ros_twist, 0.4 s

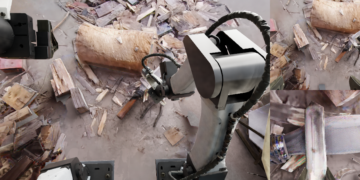R 321 -93 33, 30 24 -92, 62 -79 0, 25. L 270 211 448, 46 1 -89, -1 -100 -1, 93. Camera 63 11 725, 36 -3 -93, -3 -100 2

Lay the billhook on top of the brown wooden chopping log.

right_twist: {linear: {x: -0.002, y: 0.000, z: 0.051}, angular: {x: 0.00, y: 0.01, z: 0.00}}
right_gripper: {position: 0.000}
left_twist: {linear: {x: -0.020, y: -0.114, z: -0.231}, angular: {x: -0.02, y: -0.03, z: -0.47}}
left_gripper: {position: 0.088}
